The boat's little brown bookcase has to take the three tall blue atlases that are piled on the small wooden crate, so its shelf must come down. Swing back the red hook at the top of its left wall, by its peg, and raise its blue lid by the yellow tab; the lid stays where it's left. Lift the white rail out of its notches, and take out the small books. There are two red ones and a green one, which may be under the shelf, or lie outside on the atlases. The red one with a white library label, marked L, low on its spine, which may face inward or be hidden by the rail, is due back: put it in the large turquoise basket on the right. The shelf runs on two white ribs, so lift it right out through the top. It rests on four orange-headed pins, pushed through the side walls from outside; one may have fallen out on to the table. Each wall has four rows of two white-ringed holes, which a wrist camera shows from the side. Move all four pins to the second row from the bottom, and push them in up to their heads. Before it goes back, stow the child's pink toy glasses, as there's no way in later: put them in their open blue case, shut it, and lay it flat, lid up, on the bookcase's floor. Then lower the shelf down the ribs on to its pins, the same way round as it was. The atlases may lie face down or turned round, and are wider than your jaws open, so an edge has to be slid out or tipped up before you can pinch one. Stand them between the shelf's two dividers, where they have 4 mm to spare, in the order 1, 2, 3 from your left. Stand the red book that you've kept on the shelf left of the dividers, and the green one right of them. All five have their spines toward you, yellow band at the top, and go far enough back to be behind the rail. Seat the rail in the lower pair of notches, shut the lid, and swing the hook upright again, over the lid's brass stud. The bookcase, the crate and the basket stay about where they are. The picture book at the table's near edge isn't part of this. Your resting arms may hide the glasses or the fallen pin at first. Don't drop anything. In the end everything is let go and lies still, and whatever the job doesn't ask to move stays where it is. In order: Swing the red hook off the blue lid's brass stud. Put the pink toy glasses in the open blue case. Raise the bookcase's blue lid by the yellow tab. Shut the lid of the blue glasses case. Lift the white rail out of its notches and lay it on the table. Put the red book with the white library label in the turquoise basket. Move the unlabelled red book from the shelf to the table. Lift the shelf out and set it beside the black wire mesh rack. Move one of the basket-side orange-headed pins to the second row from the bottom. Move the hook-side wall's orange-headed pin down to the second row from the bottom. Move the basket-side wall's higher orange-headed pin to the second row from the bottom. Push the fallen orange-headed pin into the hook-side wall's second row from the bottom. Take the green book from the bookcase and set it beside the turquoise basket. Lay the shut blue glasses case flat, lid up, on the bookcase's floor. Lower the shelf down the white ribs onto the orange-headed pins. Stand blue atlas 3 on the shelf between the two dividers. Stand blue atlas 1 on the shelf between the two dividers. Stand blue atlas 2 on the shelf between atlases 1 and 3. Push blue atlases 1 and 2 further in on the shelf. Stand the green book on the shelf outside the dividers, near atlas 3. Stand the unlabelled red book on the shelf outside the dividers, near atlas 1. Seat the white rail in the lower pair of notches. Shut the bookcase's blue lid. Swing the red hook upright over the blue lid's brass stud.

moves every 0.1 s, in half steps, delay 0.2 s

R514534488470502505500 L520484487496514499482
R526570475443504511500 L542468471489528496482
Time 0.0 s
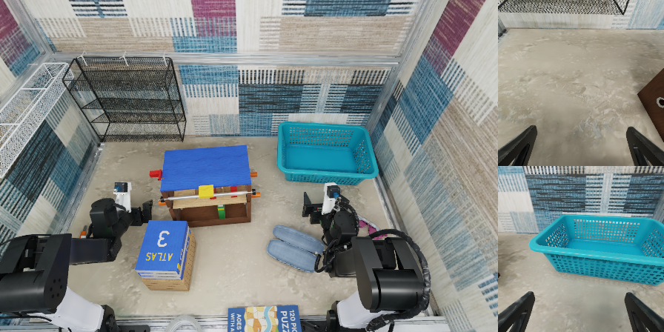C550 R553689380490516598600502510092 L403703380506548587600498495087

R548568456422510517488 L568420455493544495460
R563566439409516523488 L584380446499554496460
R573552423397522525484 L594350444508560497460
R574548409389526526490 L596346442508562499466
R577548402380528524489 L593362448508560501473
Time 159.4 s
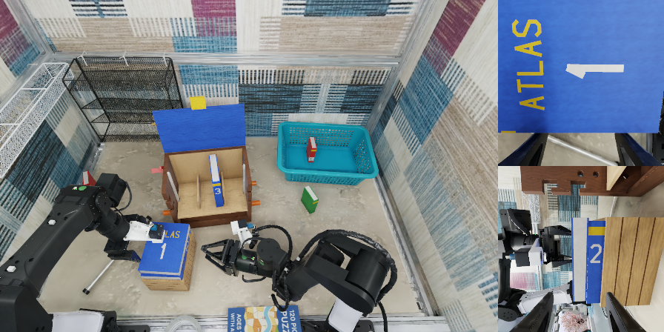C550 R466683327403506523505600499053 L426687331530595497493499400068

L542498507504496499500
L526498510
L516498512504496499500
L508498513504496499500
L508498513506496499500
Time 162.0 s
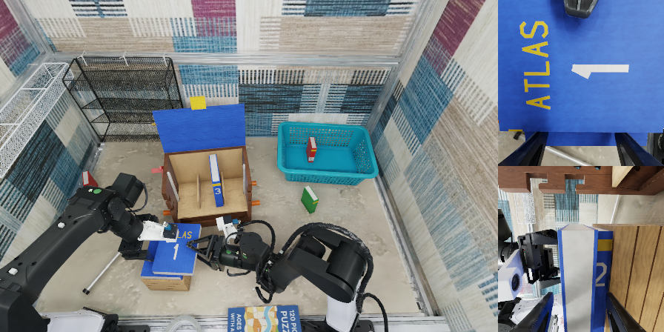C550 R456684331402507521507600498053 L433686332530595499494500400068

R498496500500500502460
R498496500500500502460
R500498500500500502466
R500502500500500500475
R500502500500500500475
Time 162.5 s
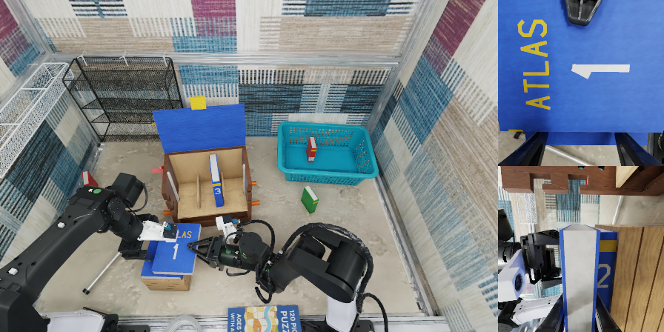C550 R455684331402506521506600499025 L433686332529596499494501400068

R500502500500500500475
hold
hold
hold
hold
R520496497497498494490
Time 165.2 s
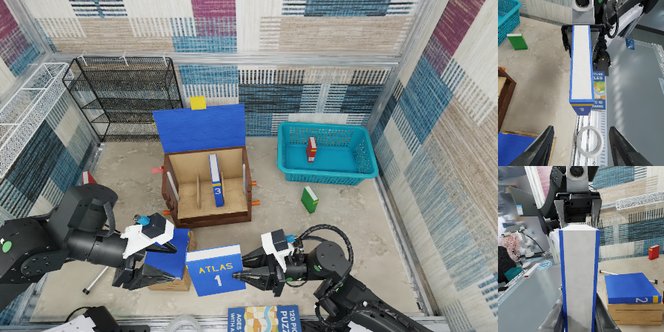C550 R489648302401487491488520597025 L463636301581559497510482402056

R505482493505498503490 L513484516507494491500
R505482493505498503490 L511486516507496493500
R505482495 L510488515507496493500
R504488497 L510488515507496493500
R502494498 L508490513507496495500
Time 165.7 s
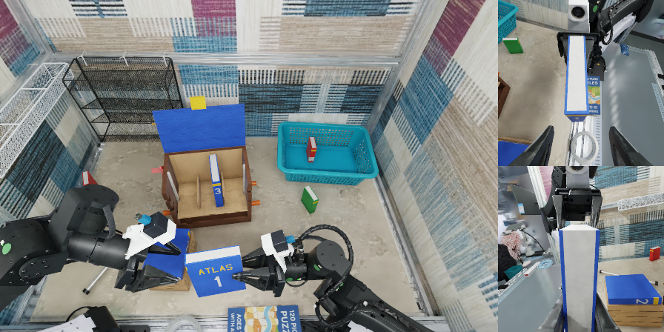C550 R489647301401487490487518597025 L464634301582557498511481402056

L506494509506498497500
L503498506
hold
hold
hold
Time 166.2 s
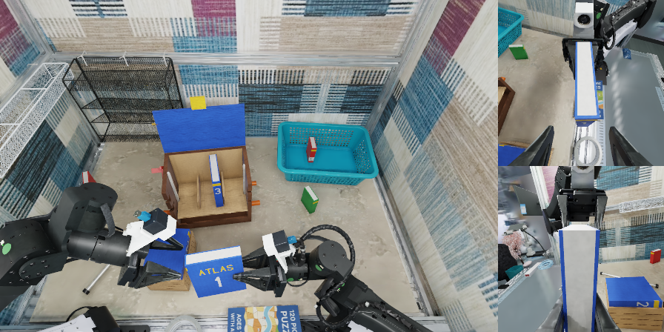C550 R489646301402486489487518598025 L465633303584555500511483402056

hold
hold
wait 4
L523514506506488497500
L545526513511476494500
L551528504509484494500
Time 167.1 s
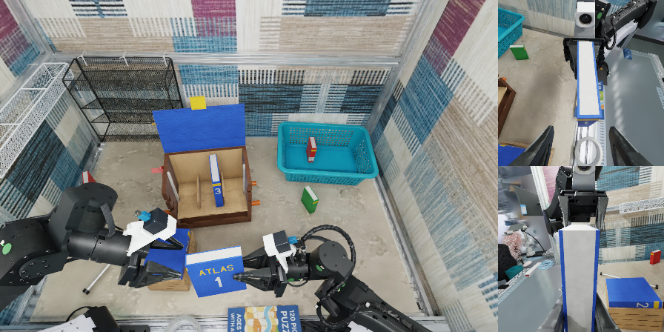C550 R489646301402486489487517598025 L467636302583556500511484402056

L548512508507488493500
L533490519507490491500
L521488519505492493500
L512488514503494493500
L508488511503496495500
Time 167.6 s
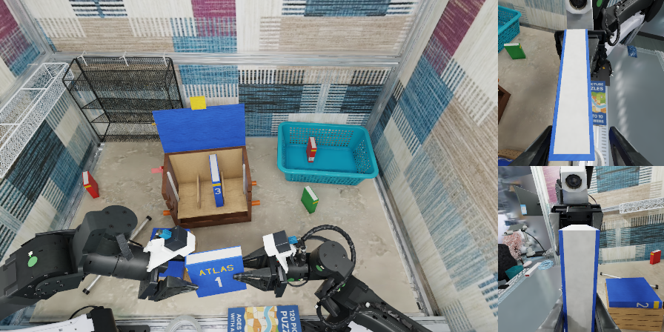C550 R489646301402486489487517598025 L473640300583556504513487402056

L506490509
L505492507
L505492505
L503492504
L500494502500498498460
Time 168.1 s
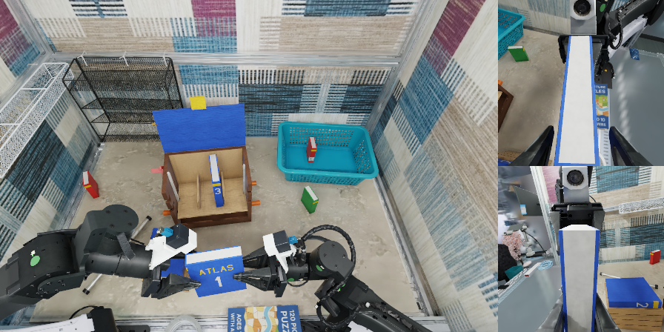C550 R489646301402486490487517598025 L474640301583555505515487402056

L500496500500500498460
L500496500500500498463
L500496500500500498476
L500496500500500498476
L500498500500500498476
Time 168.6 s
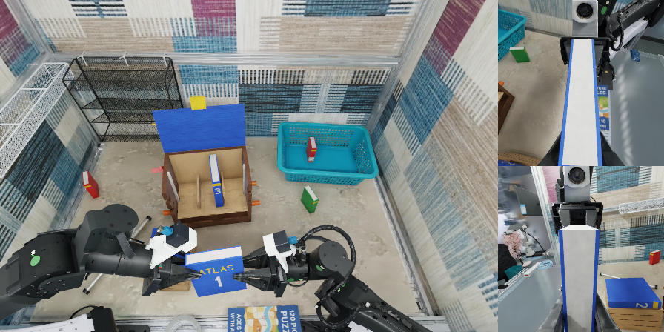C550 R489646301402486489487517598025 L474639301584554506515487402024

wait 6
R500500502500500500532
R500500502498500500532
R500500502500500500526
R500504500
R500506500
R500506500
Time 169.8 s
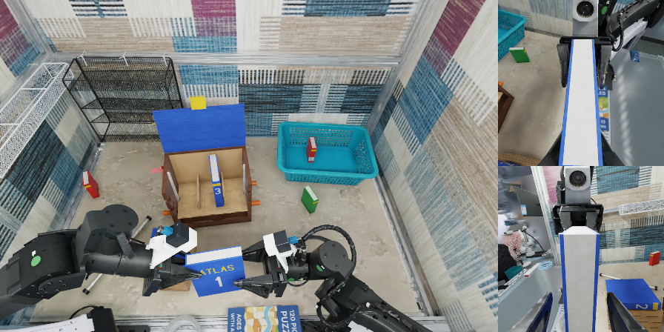C550 R489645301402486489487517598055 L474639301584554506515487402024

R529516491495492497500
R558528480493484495500
R570526493495492497500
R564520498500496498500
R535514492499494496500
R516520487495490495500
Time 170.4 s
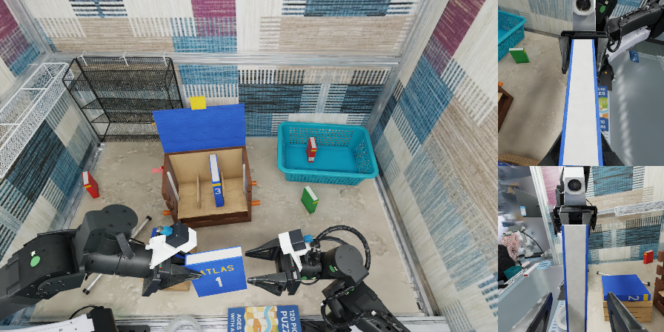C550 R499645303402484493490515598055 L474639301584554505515487402024

R503520481495488495500
R500522488495492495500
R499522492493494495500
R499522494493496495500
R499520496493498497500
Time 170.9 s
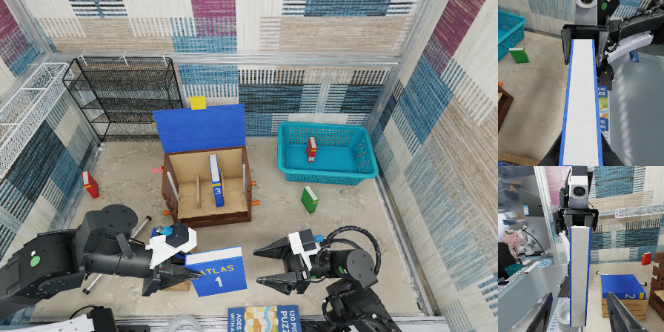C550 R501645302402485490488514598055 L474639301584554505515487402024

R500514498
R500508500
hold
hold
hold
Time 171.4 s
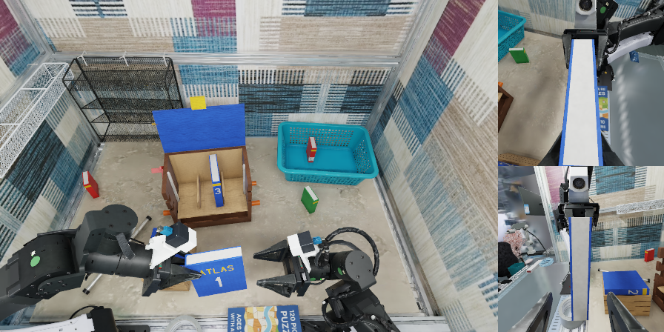C550 R501647302402485490487516598055 L474639301584554505515487402024

L487512522497476509490
L475524545494454515490
L466542575491424522490
L458556592490404526490
L460568606492388526490
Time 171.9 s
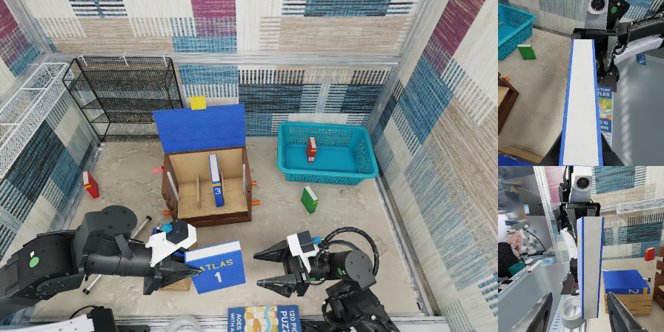C550 R501647302402486490487517598055 L472640305581557517529486405024

L464574615494378525490
L467578621499374520490
L469574621507372517490
L471562618516374510490
L474540614525376502490
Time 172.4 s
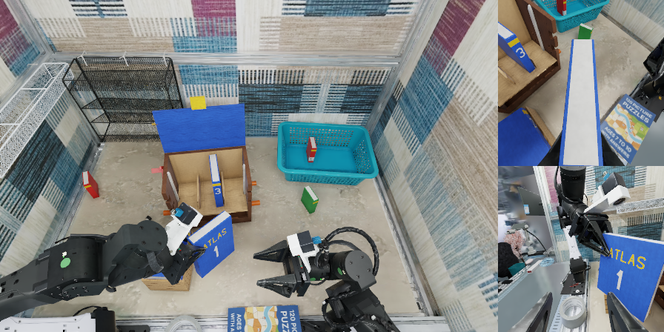C550 R501647302402486490487517598055 L471654322548569554581489442024

L474528612532386499490
L475520607536396498490
L473514596533420501490
L474510587529440505490
L464510567522464513490
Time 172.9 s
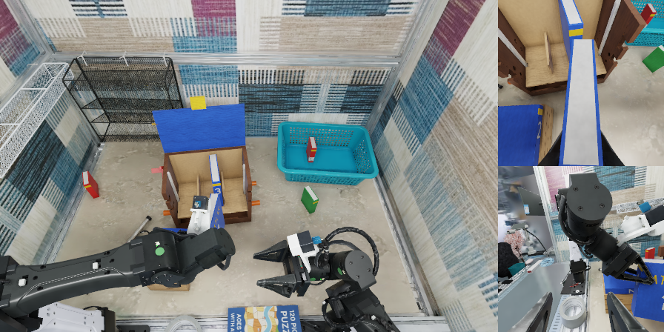C550 R501647302402486490487517598055 L473667339505566575600494498024

L462512551515480518490
L463506532511488520490
L465506520510492523490
L467506511510494525490
L467508509508494525490
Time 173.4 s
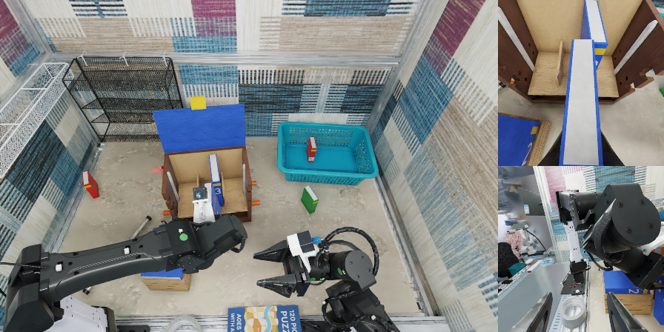C550 R501647302402486490487517598055 L472669347497562578599491511024

L467508507508494525490
L467506507508494525490
L469506507508494523490
L473502506505496519490
L478498504504496513490
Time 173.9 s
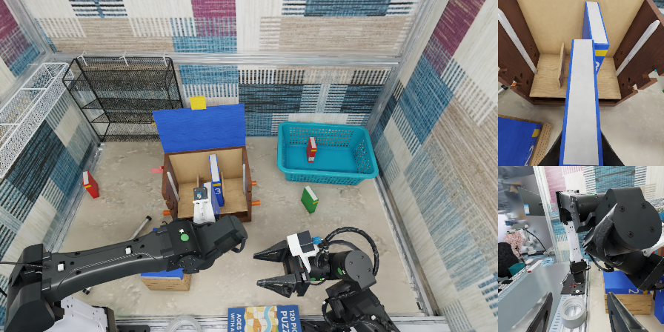C550 R501647302402486490487517598055 L470670348493560579599497511024

L486496502503496508490
L494498501
hold
hold
L504498499
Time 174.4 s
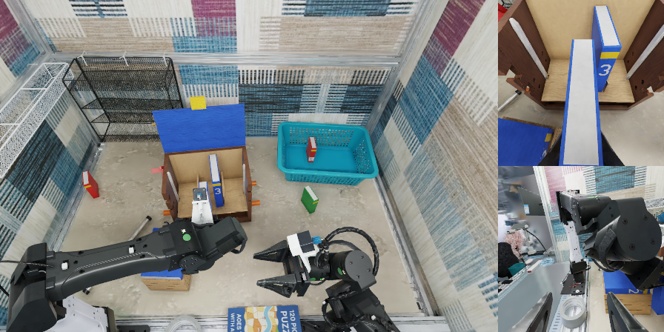C550 R501647302402486490487517598055 L468670348488558580599503513024

L504498499
L504498499
L504498499
L504498499
L504498499
L504498499
L504498499
